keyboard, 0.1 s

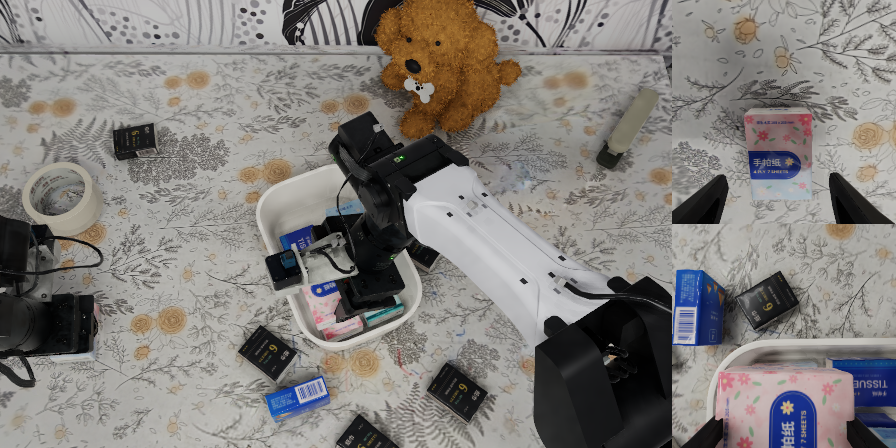R -11 714 262, -42 89 -17, -36 1 93, 66. L -348 754 226, -2 97 24, 100 0 7, 72. Camera 808, -1 90 44, 100 1 0

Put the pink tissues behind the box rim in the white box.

R> f10 x14
